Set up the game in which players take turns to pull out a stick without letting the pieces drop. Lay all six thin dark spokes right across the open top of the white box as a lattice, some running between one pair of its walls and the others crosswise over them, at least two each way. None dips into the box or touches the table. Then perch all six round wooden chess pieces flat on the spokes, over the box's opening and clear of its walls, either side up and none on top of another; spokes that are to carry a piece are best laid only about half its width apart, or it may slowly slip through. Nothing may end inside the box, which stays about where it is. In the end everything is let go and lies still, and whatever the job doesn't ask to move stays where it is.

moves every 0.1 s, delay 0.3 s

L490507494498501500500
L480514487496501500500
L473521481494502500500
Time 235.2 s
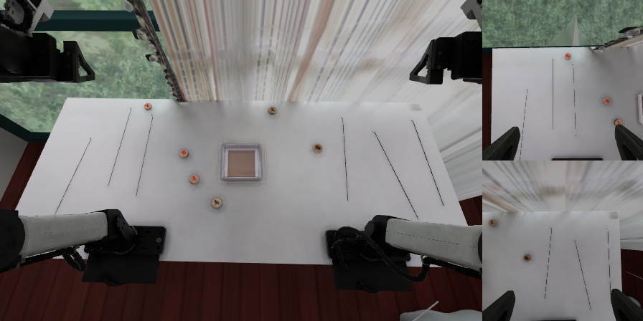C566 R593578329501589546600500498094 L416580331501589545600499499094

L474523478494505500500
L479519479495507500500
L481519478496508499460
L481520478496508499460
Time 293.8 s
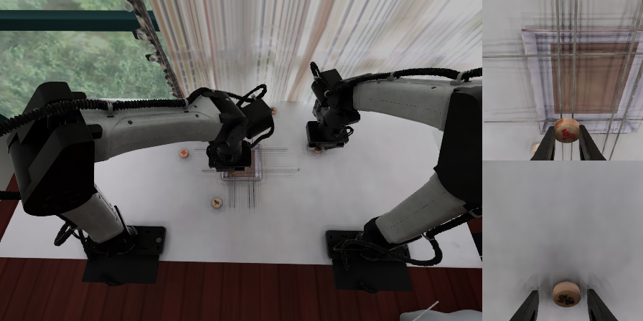C566 R558651328499600500600501502047 L494643307500600500600500502024

R499500499500500500494 L500501500500500500516
R499500499500500500494
R500500499500500500504
hold
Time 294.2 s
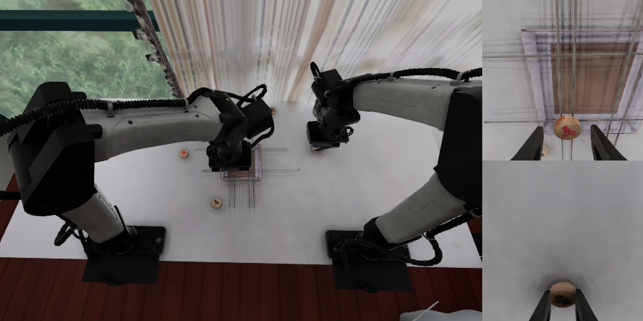C566 R558651328500600500600500502024 L494643307500600500600500502047

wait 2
R500491500 L499486500
R500483500 L499472500
R499474499 L489465504500504500500
R499465499 L479463508500508500500
R489456498 L463470511500513501500
R479452495 L455473515500516500500
R467460488 L455479514500517500500
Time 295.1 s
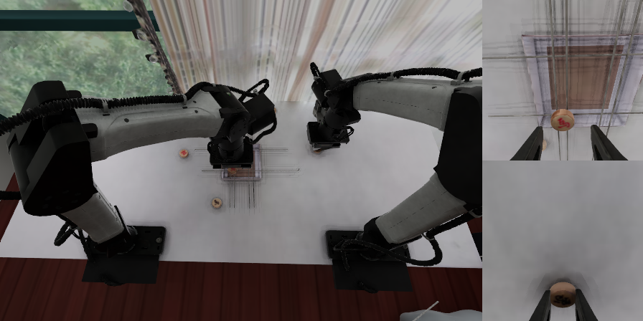C566 R559650328500600499600500502024 L495640308501600501600499502047

R462470482 L457487508500518501500
R463477481499504500500 L462491505499517502500
R463480483500505500500 L464491505500517501500
R461482486501506501500 L465490507500516501500
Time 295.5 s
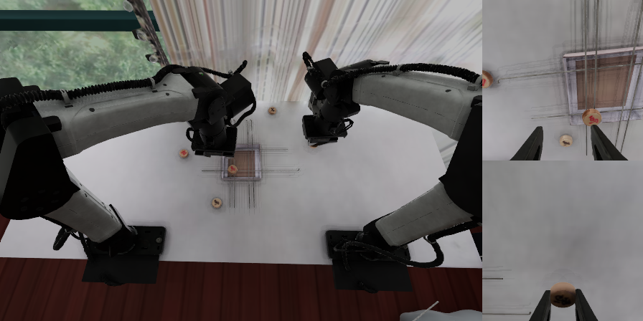C566 R551641326500600501600500506024 L484634314501600501600499492048

R459485486501506501500 L465489507501516500500
R473488491500506500500 L474489503501513500500
R472490490499506500500 L474491502501513500500
R469492488498506499500 L473493504501513500500
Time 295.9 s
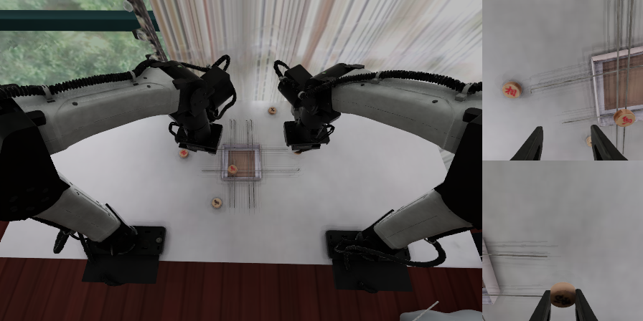C566 R540639321500600500600500507024 L476635317500600500598500481048

R462493486499505499500 L467495506501513500500
R470493489499504500500 L475494505501511500500
R472493489499505500500 L477499505502513499500
R470493489499506499500 L477505507503515499500
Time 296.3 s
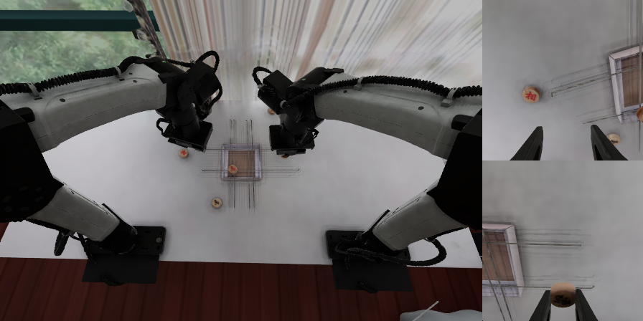C566 R529637316499600501600501506024 L468635320499600499596500471048

R470493490499505499500 L477506507503514499500
R469495488499504499500 L482510509504512498500
R475497489499504499500 L490512508505512498500
R479497492499504499500 L493514506504510498500
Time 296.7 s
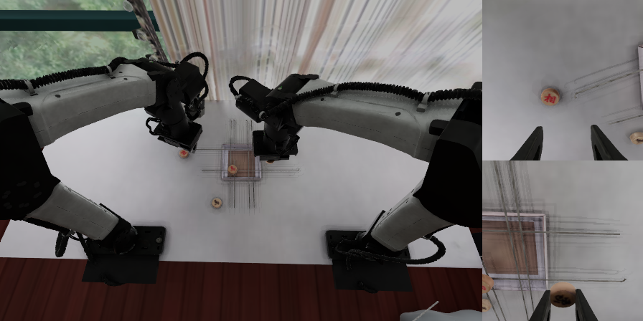C566 R519638312499600501600501505024 L460638321498600496592500462048

R483500493499504499500 L495513506504507498500
R487501496499504499500 L497512507504504498500
R489502498499504500500 L497512506503503499500
R490500500 L498509504502502500500
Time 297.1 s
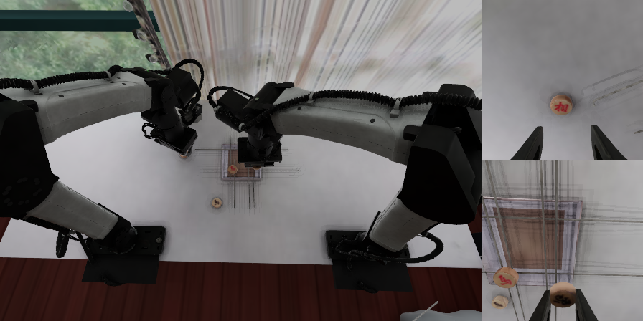C566 R511639309499600501600501505024 L457643322499600497589500454048

R490500501 L497509504
R491501502 L496508502
R491504503 L496510501
R492506502 L496510501
